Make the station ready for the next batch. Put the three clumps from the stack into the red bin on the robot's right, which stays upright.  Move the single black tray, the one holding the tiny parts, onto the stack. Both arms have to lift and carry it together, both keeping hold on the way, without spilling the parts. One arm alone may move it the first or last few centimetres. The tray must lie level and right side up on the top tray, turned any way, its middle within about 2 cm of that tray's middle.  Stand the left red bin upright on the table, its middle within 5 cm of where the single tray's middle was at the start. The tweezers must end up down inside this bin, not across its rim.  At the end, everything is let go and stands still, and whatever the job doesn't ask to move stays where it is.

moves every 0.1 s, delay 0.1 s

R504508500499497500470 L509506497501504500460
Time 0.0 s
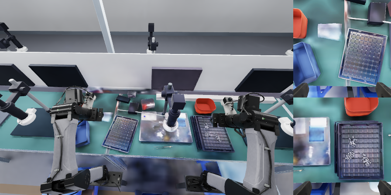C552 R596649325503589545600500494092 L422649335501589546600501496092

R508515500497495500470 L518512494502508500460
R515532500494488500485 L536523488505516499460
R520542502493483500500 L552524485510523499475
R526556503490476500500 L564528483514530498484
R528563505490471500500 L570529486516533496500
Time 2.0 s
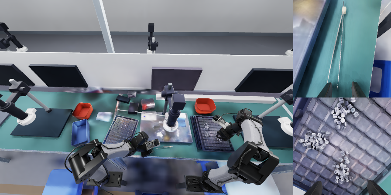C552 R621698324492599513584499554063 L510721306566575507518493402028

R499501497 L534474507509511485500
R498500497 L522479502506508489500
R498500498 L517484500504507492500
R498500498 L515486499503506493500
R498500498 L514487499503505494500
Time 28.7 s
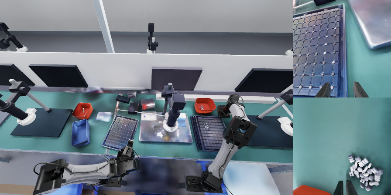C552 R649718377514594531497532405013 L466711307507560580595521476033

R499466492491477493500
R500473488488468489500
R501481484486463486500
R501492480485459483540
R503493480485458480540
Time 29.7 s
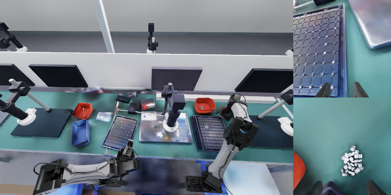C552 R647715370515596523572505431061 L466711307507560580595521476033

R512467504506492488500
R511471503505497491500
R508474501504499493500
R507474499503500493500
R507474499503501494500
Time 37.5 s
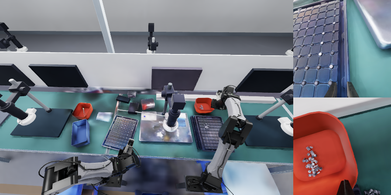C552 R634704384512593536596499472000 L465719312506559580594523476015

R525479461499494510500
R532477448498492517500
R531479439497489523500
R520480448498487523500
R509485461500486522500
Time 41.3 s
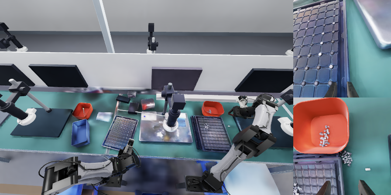C552 R650689359487591539597520486039 L465719312506559580594523476015

R507517551515503491500
R509521549514503491500
R513527538510504494500
R515532530506504495500
R514531520503504497500
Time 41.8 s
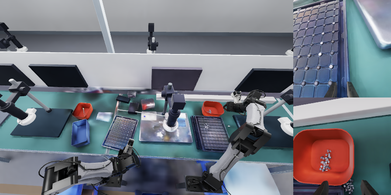C552 R649690375495584554599512489045 L465719312506559580594523476015

R511530512501504499500
R509526507500503499500
R509522506500503499500
R508521506
R508521505
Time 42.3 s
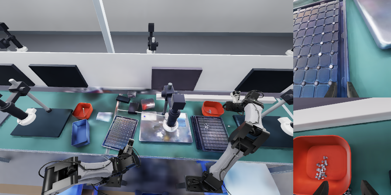C552 R650693378497583556599512488045 L465719312506559580594523476015

R507520504
R505514503
R504506502
R502498502
R501497501
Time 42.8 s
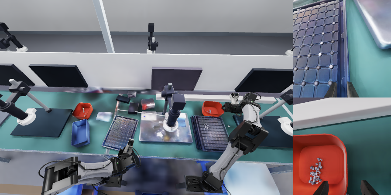C552 R652699378498584555598511486045 L465719312506559580594523476015

R500498499
R500498499
R500498499
R500498499
R500498499
R499498499
R499498499
R500498499
R500498499
R500498499
R499498499
R499498499
R499498499
R500498499
R499507503
R498516506
R498525509
R498533511
R499537513
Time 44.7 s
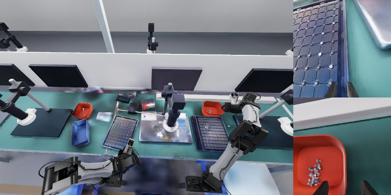C552 R652701379499583555598511486045 L465719312506559580594523476015

R500539512
R501529510
R502519508
R502512508
R501510507
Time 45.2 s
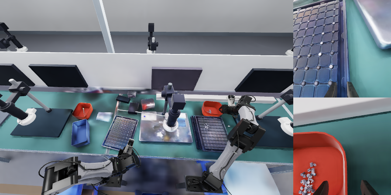C552 R652708381498584555598511486045 L465719312506559580594523476015

R500511506500500499460
R500511505500500500460
R500511504499500500476
R500509503
R500509503
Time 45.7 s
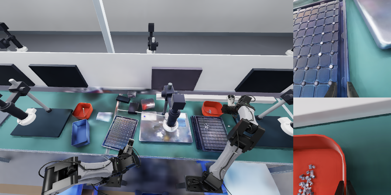C552 R652709381499583555598511486004 L465719312506559580594523476015

R500509503
R500509503
R500509503
R500509503
R500509503
R500509503
R500509503
R500509503
R500509503
R500509503
R500509503
R500509503
R500509503
R500502502
R500495500
R497488502500499500497
R493481504
R484481510500497500498
R477482515500495500498
R472487517500494501498
R472490517500494501498
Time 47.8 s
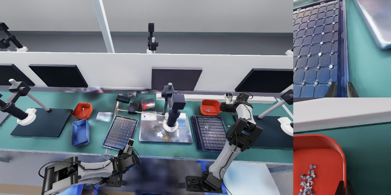C552 R647707386498583555599510490003 L465719312506559580594523476015

R478494512500495501498
R484496510500496501498
R491498506
R493502505
R494501503
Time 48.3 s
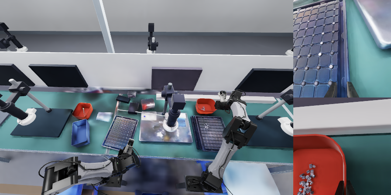C552 R640708390494583555599510495003 L465719312506559580594523476015

R494502503
R494502503
R494501503
R494501503
R494501503
R495502503
R495501503
R495501502
R496501501
R498501500
hold
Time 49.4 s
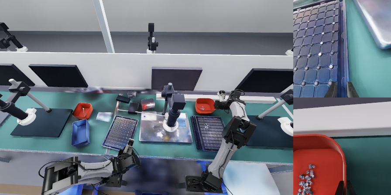C552 R639708391494583555599510496003 L465719312506559580594523476015

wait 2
R498499498
R496497498
R496498498
R497498498
R498498498499499500540
R499498498499499500540
R501496498499500500526
R507490496
R511475495503502499500
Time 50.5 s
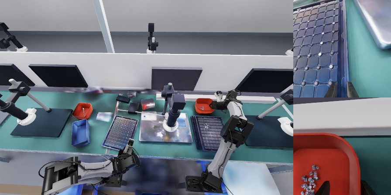C552 R636712393491584553599512498042 L465719312506559580594523476015

R512464495504502499500
R511448494506502499500
R511433494508502498500
R511425492509502499500
R511416489510501499500
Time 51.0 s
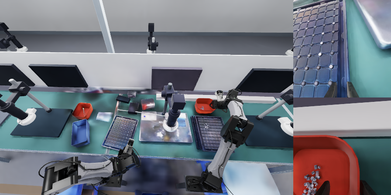C552 R636709393491584553599512498042 L465719312506559580594523476015

R515422480509501500500
R519432470507501502500
R531452449502500505460
R541469434498500508460
R541482425494499511481
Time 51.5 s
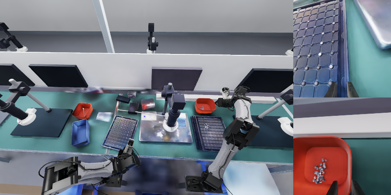C552 R640697387488582556599515498010 L465719312506559580594523476015

R534490422492497512500
R518497435492495512500
R505503450493494512500
R497512465493494512500
R495521472492495512500
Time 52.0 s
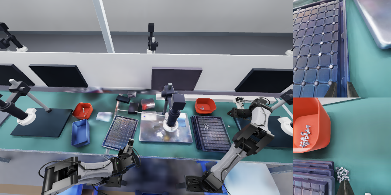C552 R652700366478586547596527497000 L465719312506559580594523476015

R495523476492496511500
R497518477493497510500
R501502482496499507500
R504490485499501505500
R505484486501502503500
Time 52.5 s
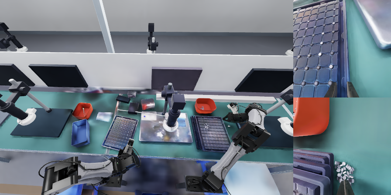C552 R649714362466587536593536500000 L465719312506559580594523476015

R505482487501502503500
R505483487501502503500
R506482487501502503500
R505483489501502502500
R503484493
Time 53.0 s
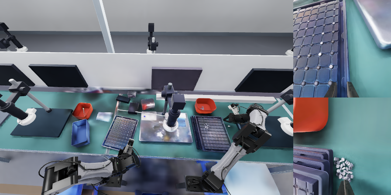C552 R650713359465587535592538498000 L465719312506559580594523476015

R499486498
R497487501
R499487502503499498500
R499489503502499498500
R499495502
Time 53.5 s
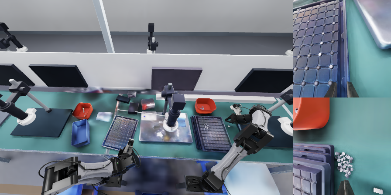C552 R650710358464586537592539498000 L465719312506559580594523476015

hold
R500504500
R500504500
R500503500
R500503500
R500503500
R501503500
R501503500
R501503500
R500504499
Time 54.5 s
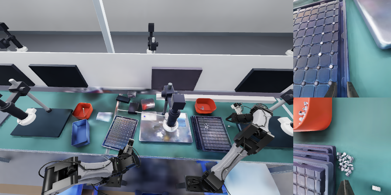C552 R650708358465586538592538499000 L465719312506559580594523476015

R500505499
R500505499
R498510501
R496515503
R494521505
R492527507
R494524507
R495522508
R497522508
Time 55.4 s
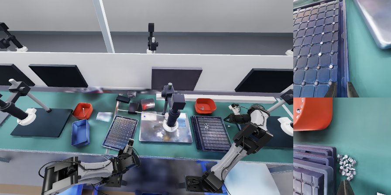C552 R649712359464586537592538500000 L465719312506559580594523476015

R496523506
R496522506
R496522506
R496522505
R496523504
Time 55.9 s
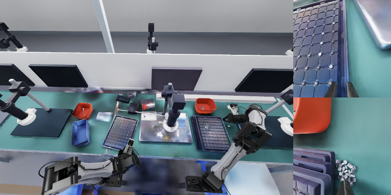C552 R648714361465586538593538500000 L465719312506559580594523476015

R495524504498502502500
R496524504498502502500
R496523503498502502500
R496521502498502502500
R496519501
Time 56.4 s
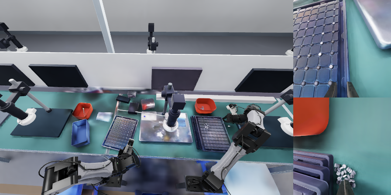C552 R648716362465586538593538500000 L465719312506559580594523476015

R496518501
R496517501
R496517501
R497514501
R498510501
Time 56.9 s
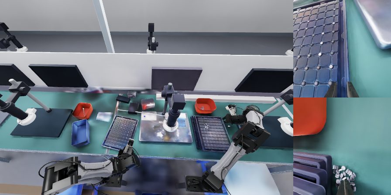C552 R647719362465586537592539498000 L465719312506559580594523476015

R500505501
R499504500
R499504500
R499504500
R499504499
R499504499
R499504499
R499504499
R499504499
R499504499
R503504500499500499500
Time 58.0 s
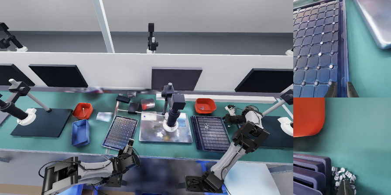C552 R647720362464586538592539497000 L465719312506559580594523476015

R507504501498501497500
R511504502498501496500
R515504503498502494500
R518504503497503492500
R520504502496503491500
R524504502496504490500
R527504502495504488500
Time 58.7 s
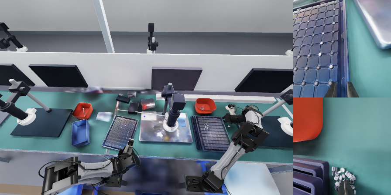C552 R648720364466585539592539497000 L465719312506559580594522476015

R528504500495504488500
R529504499494504487500
R529505497494505488500
R529505496494505488500
R525505494494504490500
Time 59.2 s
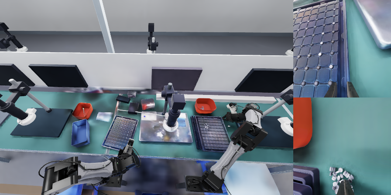C552 R652720367472587539594533494000 L465719312506559580594522476015

R522505493494504490500
R520505492494503492500
R519505492494503492500
R519497492496503492500
R518491490498503492500
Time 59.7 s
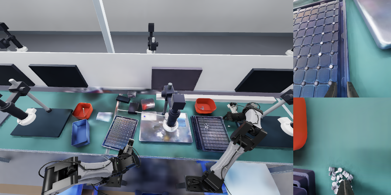C552 R654720368474588539595531494000 L465719312506559580594522476015

R517481490500503492500
R516472490502503491500
R515466486498504487540
R515459481495505482540
R516458477490507477539
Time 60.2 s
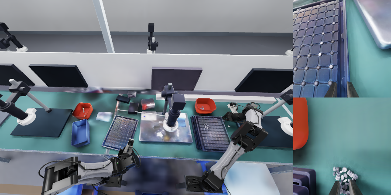C552 R654719366477589539596528493027 L465719312506559580594522476015

R515458476489507475515
R513461485493505478508
R514463492497504481500
R517463497502504485500
R518462499504504487500
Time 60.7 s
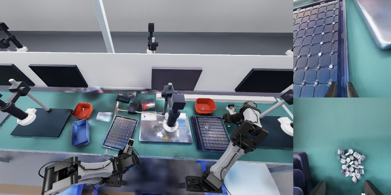C552 R654719359492597523599511487054 L465719312506559580594522476015

R516459501505503489500
R515456503506503490500
R514455503507502491500
R514455504507502491500
R512457504507502492500
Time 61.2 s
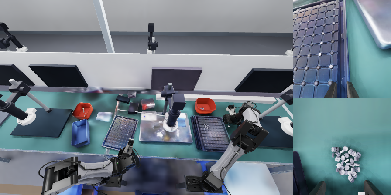C552 R655719358496598521599507486054 L465719312506559580594522476015

R510465504506501493500
R507476503504501495500
R505488502502500498500
R503497502
hold
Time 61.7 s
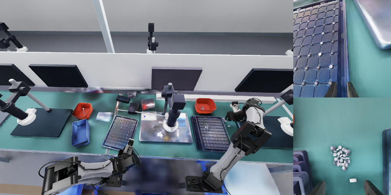C552 R657709359503596527599501485054 L465719312506559580594522476015

R499504499
R498506498
R498506497
R498506498
R499506498
R499505498
R499505498
R499505499
R499505499
R500505499
R500505499
R500504499
R500504499
R500503499
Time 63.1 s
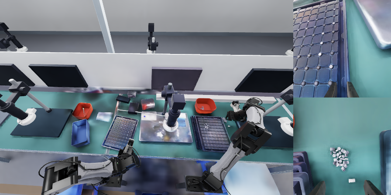C552 R658709359503596527599501485054 L465719312506559580594522476015

R500502500
hold
hold
hold
hold
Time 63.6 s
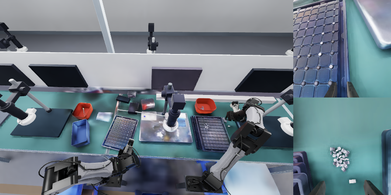C552 R657710359503596526599501485054 L465719312506559580594522476015

hold
R500505503498499500496
R499511505495497500500
R497519507493495500500
R494524506490494501500
R492518503492495501500
R490514502493495500500
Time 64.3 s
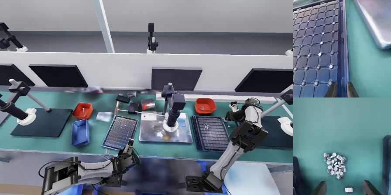C552 R660715361501598522599501487051 L465719312506559580594522476015

R490511500494496500500
R493507501496497499500
R494509502496498500500
R494510501496499500500
R494511501496499500500
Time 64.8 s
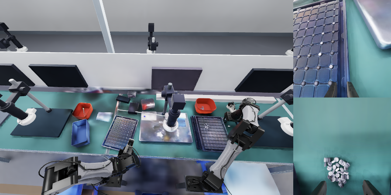C552 R659719362500599517599501490051 L465719312506559580594522476015

R493512501496499500500
R493511501496499500500
R493510502496499500500
R493507502497499500500
R493505501
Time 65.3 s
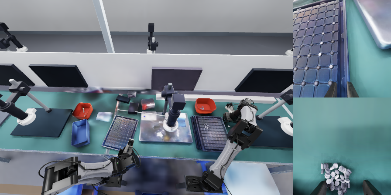C552 R659722362500599514600501491051 L465719312506559580594522476015

R493503501
R494503500
R493503500
R493503500
R494503500
R495503499
R497503498
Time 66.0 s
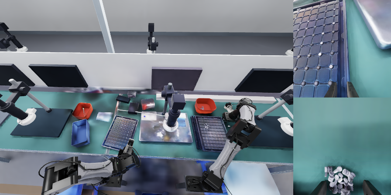C552 R657723363500599513600501492051 L465719312506559580594522476015

R499503497
R499503497
R499503498
R499503498
R499503498
R499503498
R499503498
R499503498
R499503498
R499503498
R499502498
R499502498
R499503498499500501460
R499502498499500501460
R498502498499500501469
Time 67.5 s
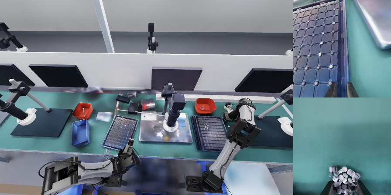C552 R658723362502599512600499491031 L465719312506559580594522476015

R498502499499500501471
R498502499499499501471
R498502499500499501471
R498502499
R498502499
R498502499
R498502499
R498502499
R498502499
R498496499502499501490
R499490500504499501490
R499483501506499501490
R498477504509499501490
